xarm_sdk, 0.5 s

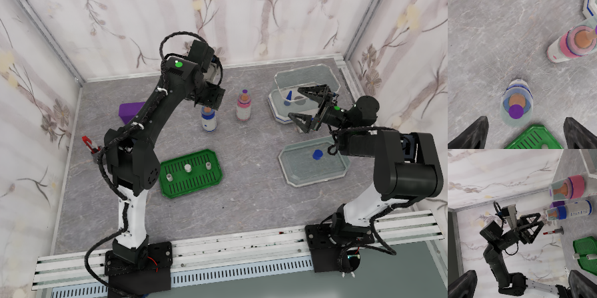R 361 -217 221, 50 87 2, -18 13 -97, 96. L 444 48 180, 35 -22 -91, -50 -86 2, 76. Camera -108 42 872, 46 -3 -89, -11 -99 -2
right.set_servo_cartesian([360.7, -216.8, 220.8, -88.6, 13.0, -29.6])
right.set_gripper_position(843)
left.set_servo_cartesian([443.7, 47.7, 180.0, 179.0, -24.6, -29.8])
left.set_gripper_position(666)

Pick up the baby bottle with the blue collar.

right.set_servo_cartesian([360.6, -216.7, 220.9, -88.6, 13.0, -29.5])
right.set_gripper_position(850)
left.set_servo_cartesian([451.6, 49.9, 177.4, 179.4, -25.2, -29.1])
left.set_gripper_position(671)
